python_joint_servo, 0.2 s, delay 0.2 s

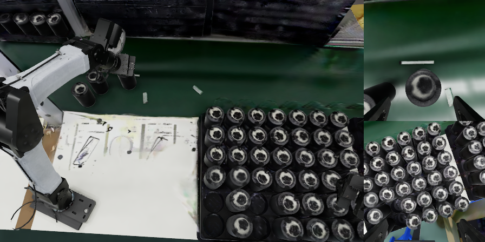R joints -13 75 97 -83 -6 -12, 272 -371 306, 49 0 -87, 1 -100 0, 95. L joints 0 109 87 -40 -7 -13, 471 348 118, 47 13 -87, 25 -97 -1, 84. Camera 70 -52 801, 38 16 -91, 38 -92 0
right.servo_j([-0.221, 1.317, 1.694, -1.455, -0.109, -0.213])
right.gripper.move(0.095)
left.servo_j([-0.005, 1.906, 1.519, -0.693, -0.130, -0.229])
left.gripper.move(0.084)

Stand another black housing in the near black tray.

left.servo_j([0.004, 1.968, 1.454, -0.574, -0.126, -0.241])
